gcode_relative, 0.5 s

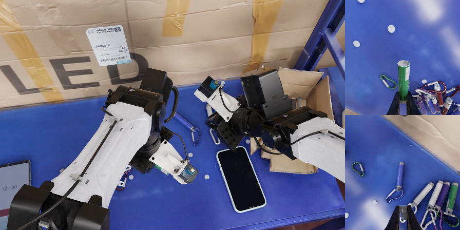R 377 -91 83, 50 44 -75, 66 -75 0, 12. L 322 63 65, 3 -2 -100, -68 73 -4, 11. Camera 56 65 748, 47 -9 -88, -20 -98 0

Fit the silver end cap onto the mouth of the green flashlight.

T1 G91 G1 X0.0 Y0.5 Z0.7 A0.0 B0.0 C0.0 S9.3
T2 G91 G1 X1.0 Y-0.7 Z-14.6 A-0.2 B0.2 C0.0 S0.0
